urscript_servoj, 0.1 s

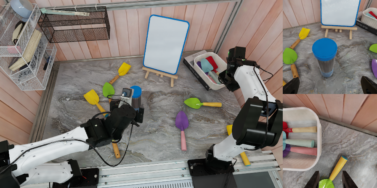R joints -18 90 75 -50 17 50, 342 -460 173, 29 -39 -88, -92 -37 -14, 31. L joints -65 70 49 -13 -38 -24, 243 30 226, 83 -33 -45, -36 -93 2, 92. Camera -116 1 846, 55 -2 -84, -8 -100 -2
servoj([-0.3063, 1.5722, 1.3088, -0.8725, 0.2910, 0.8651]) # right
rq_move(169) # right
servoj([-1.1327, 1.2285, 0.8542, -0.2331, -0.6589, -0.4246]) # left
rq_move(2) # left

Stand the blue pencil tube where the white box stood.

rq_move(168) # right
servoj([-1.1327, 1.2362, 0.8446, -0.2752, -0.6646, -0.4427]) # left
rq_move(1) # left
